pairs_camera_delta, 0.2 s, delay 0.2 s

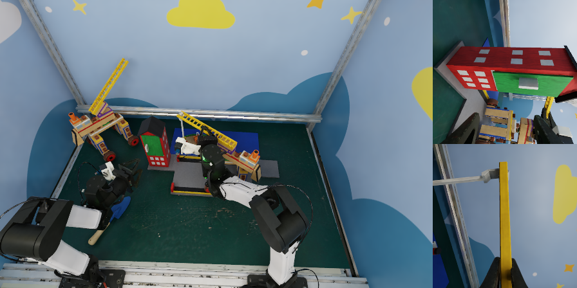R -44 -54 870, -15 -80 58, 10 -59 -80, 10. L -303 86 902, 45 -61 65, 7 -70 -71, 61. Camera 901, 3 -62 -78

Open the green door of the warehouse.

R: position x=+0 y=-4 z=+3 rotation rx=+0.4 ry=+1.3 rz=+0.8 grip=-4 | L: position x=-1 y=-18 z=-8 rotation rx=+4.7 ry=+0.3 rz=-2.7 grip=+1
